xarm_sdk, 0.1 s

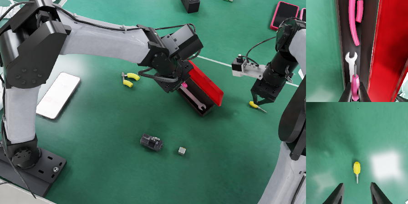R 426 -240 57, -1 0 -100, 97 -22 -1, 42. L 375 -4 64, 40 -22 -89, 78 -43 46, 12. Camera -72 -96 696, 47 19 -86, 40 -92 2
right.set_servo_cartesian([425.8, -239.6, 56.7, -179.6, 0.1, 77.0])
right.set_gripper_position(393)
left.set_servo_cartesian([374.8, -4.1, 64.4, 152.5, 0.1, 61.1])
left.set_gripper_position(108)

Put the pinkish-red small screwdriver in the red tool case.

right.set_servo_cartesian([430.3, -237.6, 28.2, -181.0, -0.3, 77.5])
right.set_gripper_position(402)
left.set_servo_cartesian([385.0, -10.8, 43.6, 152.4, 0.3, 61.0])
left.set_gripper_position(0)
